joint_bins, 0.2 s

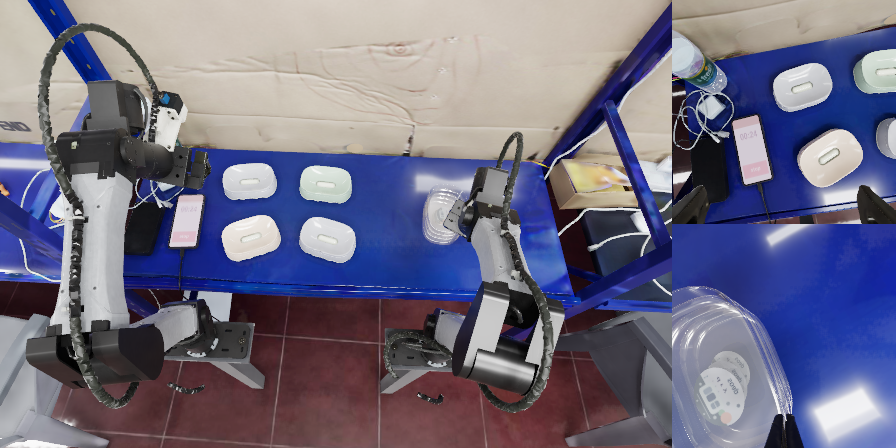R joints -13 67 38 -32 4 15, 270 -326 80, 46 -18 -87, -47 -88 -7, 3. L joints 9 64 79 -71 9 17, 263 264 273, 57 -7 -82, -17 -98 -4, 93. Camera -164 -28 848, 48 0 -88, 4 -100 2

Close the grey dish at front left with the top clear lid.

128 116 128 127 128 128 0 122 110 101 154 138 137 255
